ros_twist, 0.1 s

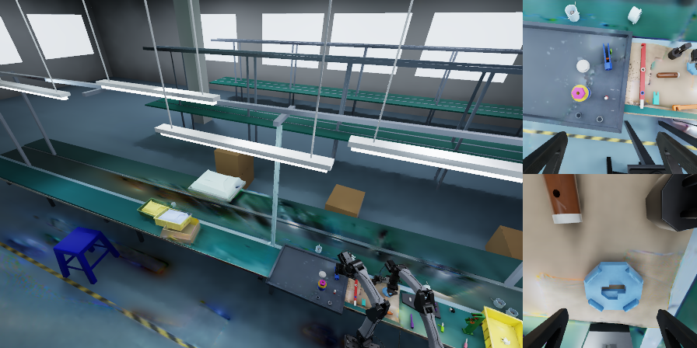R 437 6 60, 2 -3 -100, 100 -4 2, 92. L 271 367 330, 51 1 -86, 0 -100 -1, 92. Camera -861 589 1754, 80 25 -54, 30 -95 0

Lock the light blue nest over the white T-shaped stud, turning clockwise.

right_twist: {linear: {x: -0.006, y: -0.008, z: -0.048}, angular: {x: -0.02, y: 0.04, z: -0.01}}
right_gripper: {position: 0.092}
left_twist: {linear: {x: 0.000, y: 0.000, z: 0.000}, angular: {x: 0.00, y: 0.00, z: 0.00}}
left_gripper: {position: 0.092}
